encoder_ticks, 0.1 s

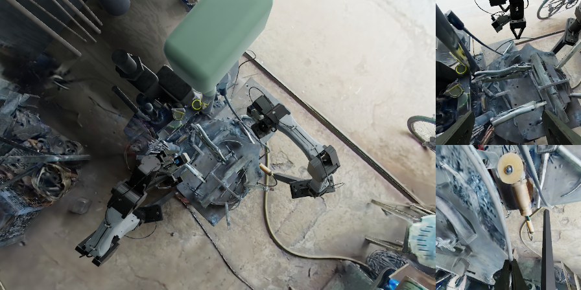R joints 29 116 93 -71 -21 7, 295 -190 894, -22 28 -93, 33 -88 -34, 4. L joints -45 82 99 -65 17 18, 220 137 1144, 25 -66 -71, -93 -36 0, 78. Camera 212 0 2073, 5 0 -100, -16 -99 -1
2377,3373,3111,1243,1812,2127,4,1537,2980,3170,1312,2238,2250,78

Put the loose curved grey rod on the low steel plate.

2313,3460,3125,1259,1903,2142,0,1537,2980,3170,1312,2238,2250,77
